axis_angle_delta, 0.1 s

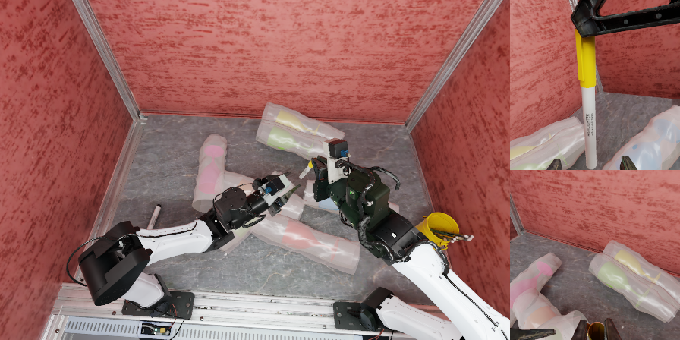R 298 -111 351, 88 41 -26, 42 -91 0, 13. L 288 -55 264, 61 -79 4, -76 -59 -27, 41. Camera -108 20 941, 53 3 -85, 6 -100 0

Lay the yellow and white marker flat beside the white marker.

right position: 0.0 0.0 -0.2; rotation: -0.57 0.66 -0.50 0.4; gripper: 0.0
left position: 0.8 -1.2 0.7; rotation: -0.55 0.60 0.58 0.2; gripper: 4.1
